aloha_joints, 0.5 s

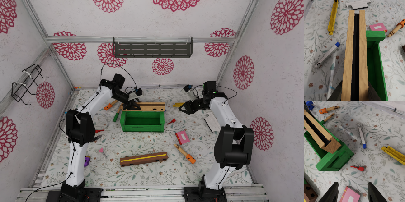R joints -5 101 84 -48 -40 -33, 412 -233 186, 38 61 -70, 67 -70 -25, 48. L joints -18 133 124 -63 47 65, 441 22 164, -4 -76 -65, -100 4 1, 34. Camera -117 -51 881, 64 0 -77, -1 -100 -1
[-0.322, 2.325, 2.168, -1.107, 0.825, 1.136, 0.37, -0.090, 1.765, 1.462, -0.844, -0.690, -0.581, 0.52]

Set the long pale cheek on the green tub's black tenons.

[-0.324, 2.319, 2.156, -1.094, 0.815, 1.133, 0.00, -0.090, 1.765, 1.462, -0.844, -0.690, -0.581, 0.53]
